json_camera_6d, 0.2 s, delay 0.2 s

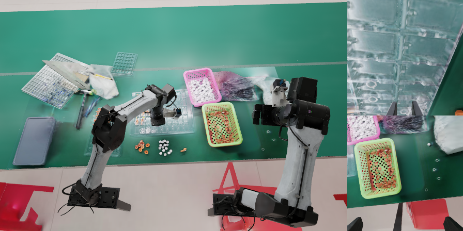R 334 1 738, 2 1 100, 100 6 -2, 95. L -82 40 1041, -6 51 86, 17 85 -49, 19. Camera 976, 0 -46 -89
{"right": {"position": [0.334, 0.001, 0.738], "rotation": [0.065, -0.998, 0.008, 0.998, 0.065, -0.024], "gripper": 0.095}, "left": {"position": [-0.082, 0.040, 1.041], "rotation": [0.984, -0.119, 0.136, 0.171, 0.853, -0.493], "gripper": 0.019}}

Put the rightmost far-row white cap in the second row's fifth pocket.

{"right": {"position": [0.334, 0.001, 0.738], "rotation": [0.065, -0.998, 0.008, 0.998, 0.065, -0.024], "gripper": 0.095}, "left": {"position": [-0.045, 0.072, 0.997], "rotation": [0.926, -0.296, 0.236, 0.373, 0.817, -0.440], "gripper": 0.019}}
